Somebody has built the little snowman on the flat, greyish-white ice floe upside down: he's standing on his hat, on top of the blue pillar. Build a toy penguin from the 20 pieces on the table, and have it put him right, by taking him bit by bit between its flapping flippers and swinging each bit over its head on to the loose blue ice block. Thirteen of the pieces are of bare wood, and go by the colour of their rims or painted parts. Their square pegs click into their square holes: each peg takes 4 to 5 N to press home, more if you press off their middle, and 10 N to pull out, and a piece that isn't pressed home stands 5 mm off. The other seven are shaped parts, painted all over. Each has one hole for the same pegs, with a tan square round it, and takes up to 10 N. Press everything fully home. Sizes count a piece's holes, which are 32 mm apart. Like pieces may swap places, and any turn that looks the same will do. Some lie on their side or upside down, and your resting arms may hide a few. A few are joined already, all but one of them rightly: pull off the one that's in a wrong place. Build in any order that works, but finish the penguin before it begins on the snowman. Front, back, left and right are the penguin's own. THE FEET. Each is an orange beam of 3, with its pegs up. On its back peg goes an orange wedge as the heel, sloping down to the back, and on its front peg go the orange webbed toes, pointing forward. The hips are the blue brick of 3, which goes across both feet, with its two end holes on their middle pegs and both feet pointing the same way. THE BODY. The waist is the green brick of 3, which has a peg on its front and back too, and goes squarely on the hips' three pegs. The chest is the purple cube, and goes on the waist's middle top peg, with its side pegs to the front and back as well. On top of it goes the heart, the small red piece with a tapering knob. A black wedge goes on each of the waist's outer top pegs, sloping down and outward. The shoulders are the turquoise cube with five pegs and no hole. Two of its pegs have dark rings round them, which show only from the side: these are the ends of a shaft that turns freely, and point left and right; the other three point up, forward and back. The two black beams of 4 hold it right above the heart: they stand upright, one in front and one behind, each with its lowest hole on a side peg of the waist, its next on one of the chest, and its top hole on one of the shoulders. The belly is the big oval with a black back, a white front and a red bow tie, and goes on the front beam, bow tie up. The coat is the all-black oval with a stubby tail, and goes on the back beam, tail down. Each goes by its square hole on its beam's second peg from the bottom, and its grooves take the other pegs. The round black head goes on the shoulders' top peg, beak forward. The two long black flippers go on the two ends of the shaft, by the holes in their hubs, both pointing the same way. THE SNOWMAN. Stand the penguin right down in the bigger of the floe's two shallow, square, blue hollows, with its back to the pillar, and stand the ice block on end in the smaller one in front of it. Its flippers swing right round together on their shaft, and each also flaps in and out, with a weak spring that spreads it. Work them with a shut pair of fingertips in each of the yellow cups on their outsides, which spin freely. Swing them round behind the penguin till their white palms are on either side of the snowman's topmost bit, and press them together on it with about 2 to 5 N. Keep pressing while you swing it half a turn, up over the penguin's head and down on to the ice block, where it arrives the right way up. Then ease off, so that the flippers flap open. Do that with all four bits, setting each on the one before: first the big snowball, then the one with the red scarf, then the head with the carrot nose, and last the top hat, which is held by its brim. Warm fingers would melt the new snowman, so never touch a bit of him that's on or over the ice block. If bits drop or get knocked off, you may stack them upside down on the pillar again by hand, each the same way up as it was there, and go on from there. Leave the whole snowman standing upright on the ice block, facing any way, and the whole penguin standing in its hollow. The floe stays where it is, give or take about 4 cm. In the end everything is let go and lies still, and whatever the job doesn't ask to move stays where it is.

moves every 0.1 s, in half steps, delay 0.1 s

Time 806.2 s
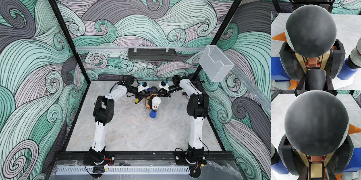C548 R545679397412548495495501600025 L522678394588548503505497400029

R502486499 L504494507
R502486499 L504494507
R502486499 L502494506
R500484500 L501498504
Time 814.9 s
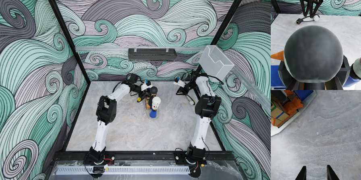C548 R590685406452586517555515582029 L528676395587550503506497400050

R615548517486552462500 L493508501
R615546514487554464500 L493508501
R618542514488554465500 L493508501
R618542511490554464500 L493508501
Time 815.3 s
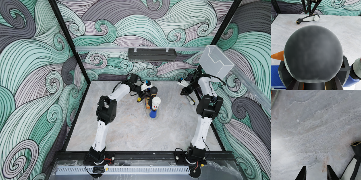C548 R604689407471593521576509564029 L528676395587550503506497400050

R618538511491554465500 L494508500
R592536508492542472500 L496506498
R586538508493538474500 L499504498
R580540507493536477500 L497504500
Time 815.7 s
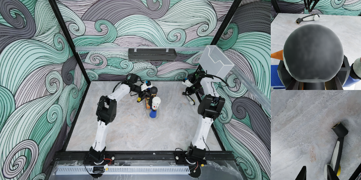C548 R616690409487596523588501547029 L528677395586550503506496400050

R578540504494534478500 L497504500
R571548505494528481500 L497504500
R559554504494522484500
R551552506494516487500
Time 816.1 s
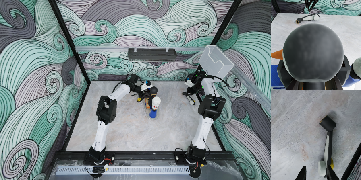C548 R621692409495597524593496537029 L528677395586550503506496400050

R546552508495514488500
R543552507494512490500
R541558507494510490500
R539560506492510491500
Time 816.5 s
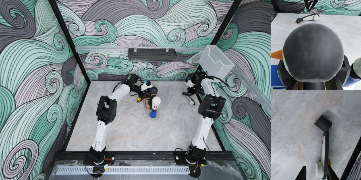C548 R623694410498597525594494533029 L528677395586550503506496400050

R538558504492510491500
R537552503492508491500
R534546500492508491500
R534544500493508492500
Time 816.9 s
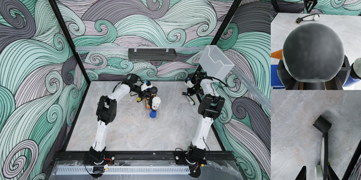C548 R623696411499597525594493532029 L528677395586550503506496400050

R533544498493508492500
R533542498493508492500
R533538498493506492500
R534534500493506492500
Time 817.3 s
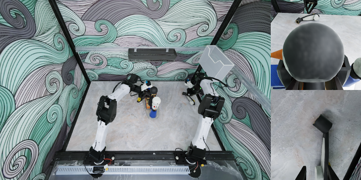C548 R623697411499597524594493532029 L528677395586550503506496400050

R534534500493506492500
R534534500493506492500
R534534500493506492500
R534534500493506492500
R530530501495506491500
R521516503498504494500
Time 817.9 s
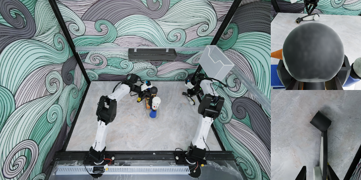C548 R625700410500598521595493531029 L528677395586550503506496400050

R511500506
R505494506
R504496505
R503498503
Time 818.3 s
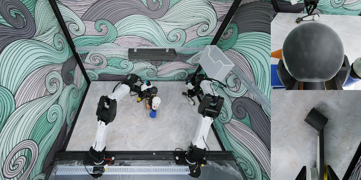C548 R627701410502598521595492530029 L528677395586550503506496400050

R503498503
R503498503
R503498503
R503498503
R503498503
R503498503
R503498503
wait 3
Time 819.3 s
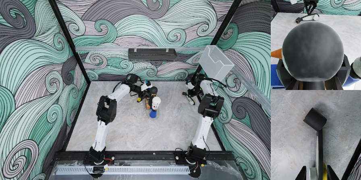C548 R627701410502598521595491530029 L528677394586550502505496400050

hold
R503502503
R504502502
hold
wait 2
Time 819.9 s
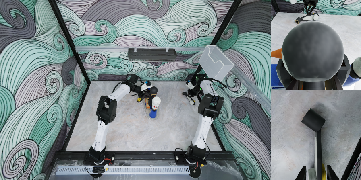C548 R628701411503598521595491529029 L528677394586550502505495400050

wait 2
R500510500499500498500
R503520503
R504534507500502497500
R504546507
R501546504
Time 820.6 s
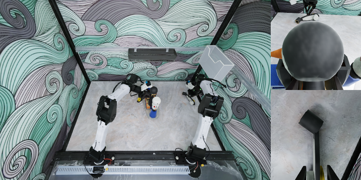C548 R629703412504597522595490529029 L528677394586550502505495400050

R500542503
R498536501
R498532501
R497528500
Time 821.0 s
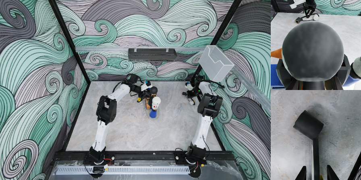C548 R629708413504597523595489529029 L528677394586550502505495400050

R496528498
R497530497
R496532495
R496528495
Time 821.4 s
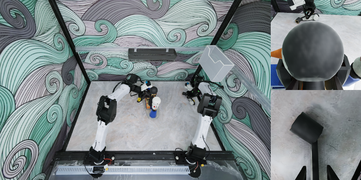C548 R630710414505597523595489528029 L528677394586550502505495400050

R495522494
R495516494
R493514492
R493514492
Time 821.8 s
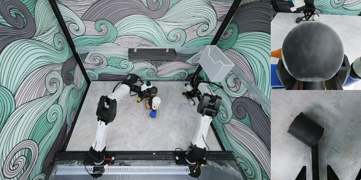C548 R630712414504597523595489528029 L528677394586550502505495400050

R495514491
R495514491
R495512491
R495512491
R495512491
R495512491
R495512491
R493510492
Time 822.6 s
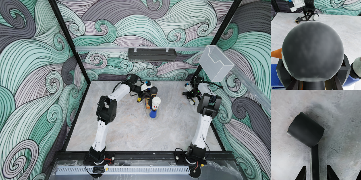C548 R630712414504597523595489528029 L528677394586550502505495400050

R496506495
hold
hold
hold
R499500498500502500471 L489494499
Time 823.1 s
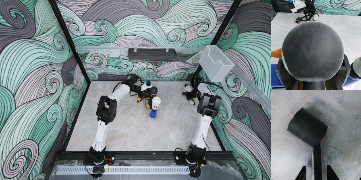C548 R629713413504598522595490528029 L528677394586550502505495400050

R499500498500502500471 L480490499
R500490500500502500490 L463480497
R500478500500500500494 L449468496
R496462495500500500494 L442456494504498499500
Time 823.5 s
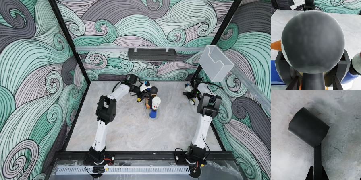C548 R629713413504598522596490527008 L525679394586552501506493400050

R493446492500498500494 L440446491506496498500
R484440479 L438440480506490500500
R474432467503494500494 L437440473505484503500
R460434447504492499494 L434450467504478507500
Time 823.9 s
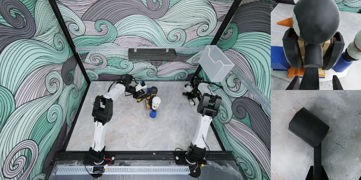C548 R629712410503598518596492528008 L515678392584554502510489401050

R448430440509488498494 L435458471504472510500
R443436441511486498494 L435466480502470511500
R444442448514484498494 L436470487502468514500
R448448452516484500494 L437472491502466514500
